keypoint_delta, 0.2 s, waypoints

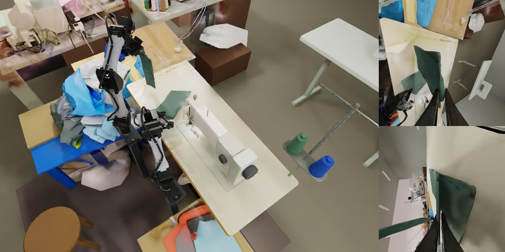R -163 1157 879, 43 36 83, -15 93 -32, 3. L -274 859 1102, 38 83 40, 61 -55 56, 10. Camera 1197, 0 83 56, 100 0 0

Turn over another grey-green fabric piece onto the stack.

R500500500499504499501496501 L500500500494506495506495506
